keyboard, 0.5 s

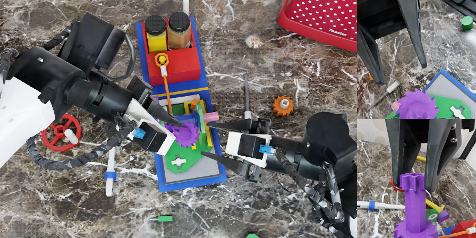R 52 655 212, -95 17 28, 22 -30 93, 45. L -21 635 223, 77 61 -19, -53 43 -73, 29. Camera 853, -1 93 36, 100 1 0

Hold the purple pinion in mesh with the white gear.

R> a26 f1 w10 i1 e1 l1 L> d1 r1 x29
